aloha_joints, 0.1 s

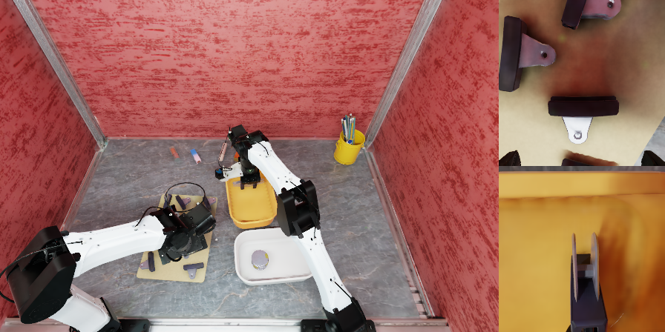R joints 28 151 148 -76 4 -71, 483 -64 62, 19 0 -98, 97 15 19, 7. L joints -48 90 55 -49 -16 -71, 222 133 69, 28 13 -95, 40 -92 0, 79. Camera -128 -62 888, 63 0 -77, 0 -100 0
[-0.831, 1.570, 0.960, -0.861, -0.288, -1.237, 0.87, 0.486, 2.643, 2.577, -1.331, 0.078, -1.231, 0.08]

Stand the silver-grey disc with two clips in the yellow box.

[-0.831, 1.570, 0.960, -0.861, -0.288, -1.237, 0.88, 0.487, 2.648, 2.578, -1.331, 0.077, -1.230, 0.00]
